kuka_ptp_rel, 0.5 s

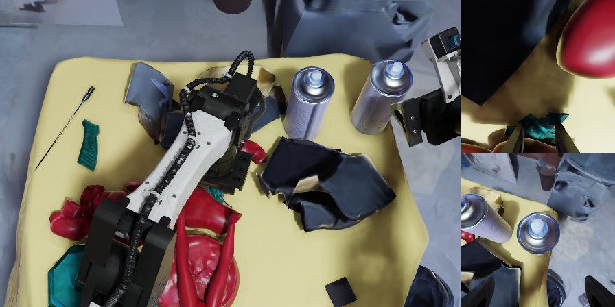R joints -13 110 100 -44 -25 -30, 499 -268 203, 61 30 -73, 44 -90 -1, 93. L joints -24 143 123 -77 1 -10, 414 43 14, -11 3 -99, -25 -97 0, 31. Camera 107 8 953, 36 1 -93, 3 -100 0

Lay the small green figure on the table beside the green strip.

R: GRIP(93.6)
L: PTP_REL {A1 0.60, A2 4.58, A3 8.18, A4 -6.50, A5 0.26, A6 -6.51}
L: GRIP(24.7)
